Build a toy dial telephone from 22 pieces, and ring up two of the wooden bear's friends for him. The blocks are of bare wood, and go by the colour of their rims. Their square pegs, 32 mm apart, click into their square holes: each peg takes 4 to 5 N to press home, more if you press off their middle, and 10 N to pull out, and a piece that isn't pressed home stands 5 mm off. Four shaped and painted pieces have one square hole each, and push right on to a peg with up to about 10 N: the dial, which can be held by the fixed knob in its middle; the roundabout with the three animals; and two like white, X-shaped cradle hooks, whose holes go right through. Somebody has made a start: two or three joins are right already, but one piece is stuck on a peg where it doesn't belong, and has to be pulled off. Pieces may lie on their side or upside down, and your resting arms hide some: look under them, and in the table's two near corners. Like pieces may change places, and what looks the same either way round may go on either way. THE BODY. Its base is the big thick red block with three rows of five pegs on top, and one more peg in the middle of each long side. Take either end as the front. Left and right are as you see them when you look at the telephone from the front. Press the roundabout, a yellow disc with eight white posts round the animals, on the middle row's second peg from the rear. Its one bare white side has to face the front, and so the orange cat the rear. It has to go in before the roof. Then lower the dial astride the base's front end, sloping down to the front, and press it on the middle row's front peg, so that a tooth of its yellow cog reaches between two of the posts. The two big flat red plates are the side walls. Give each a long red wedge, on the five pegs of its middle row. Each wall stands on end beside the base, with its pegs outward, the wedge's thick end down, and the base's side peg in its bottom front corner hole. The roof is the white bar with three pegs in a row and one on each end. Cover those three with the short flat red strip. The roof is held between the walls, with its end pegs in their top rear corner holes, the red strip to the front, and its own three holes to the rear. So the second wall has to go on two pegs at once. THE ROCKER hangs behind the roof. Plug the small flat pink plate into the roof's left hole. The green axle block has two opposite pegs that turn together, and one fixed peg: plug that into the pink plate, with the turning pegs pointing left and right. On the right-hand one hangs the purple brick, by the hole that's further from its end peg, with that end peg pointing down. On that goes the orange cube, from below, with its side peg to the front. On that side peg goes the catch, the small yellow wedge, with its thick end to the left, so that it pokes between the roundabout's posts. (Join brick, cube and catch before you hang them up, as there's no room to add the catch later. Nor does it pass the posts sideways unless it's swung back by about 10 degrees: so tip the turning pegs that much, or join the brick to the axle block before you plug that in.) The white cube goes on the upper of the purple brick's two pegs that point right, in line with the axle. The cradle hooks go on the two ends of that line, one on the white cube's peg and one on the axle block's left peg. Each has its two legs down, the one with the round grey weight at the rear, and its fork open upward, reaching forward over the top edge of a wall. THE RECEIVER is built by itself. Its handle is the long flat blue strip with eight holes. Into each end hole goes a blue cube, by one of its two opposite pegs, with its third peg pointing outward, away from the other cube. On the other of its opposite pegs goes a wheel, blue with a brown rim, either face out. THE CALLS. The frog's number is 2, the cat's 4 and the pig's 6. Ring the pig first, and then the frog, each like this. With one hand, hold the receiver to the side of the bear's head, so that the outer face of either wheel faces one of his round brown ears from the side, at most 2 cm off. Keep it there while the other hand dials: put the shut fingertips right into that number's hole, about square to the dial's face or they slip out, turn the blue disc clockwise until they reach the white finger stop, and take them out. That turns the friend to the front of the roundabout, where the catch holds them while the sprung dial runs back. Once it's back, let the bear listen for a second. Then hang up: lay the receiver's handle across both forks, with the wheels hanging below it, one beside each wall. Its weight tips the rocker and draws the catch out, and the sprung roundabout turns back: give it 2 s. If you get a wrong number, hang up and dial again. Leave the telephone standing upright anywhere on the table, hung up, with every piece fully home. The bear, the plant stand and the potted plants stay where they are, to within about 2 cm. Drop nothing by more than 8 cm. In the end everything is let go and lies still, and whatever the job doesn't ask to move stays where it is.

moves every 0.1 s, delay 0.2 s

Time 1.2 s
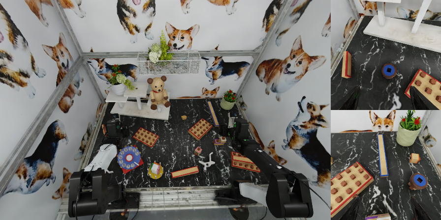C549 R598684380502558581600497499074 L434688379486562578599502516069

R487492458477487499493 L522490456478516500500
R487491455477487499500 L522490453479516499500
R490494462482490499500 L518493461483513499500
R491495465484491500500 L515494464485511499500
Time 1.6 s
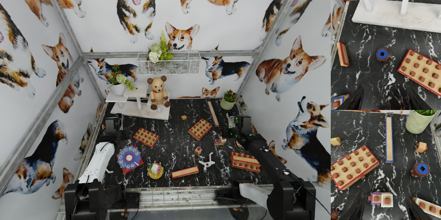C549 R595681373495573568599497510061 L439685370496575566600504502060

R492496467486492500500 L514494467487510499500
R492492470488493500500 L513491470489509498500
R494491478493494500500 L510490478494507499500
R494491481494495500500 L509491481495506499500
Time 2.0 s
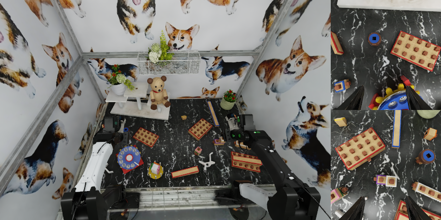C549 R593680364491583555598499518061 L443683360502584554600503492060

R495492483495495501500 L508492484496505499500
R495490485495495501500 L507490486496505499500
R495489487497495501500 L507488488497505499500
R496489488497496500500 L506489489498504499500
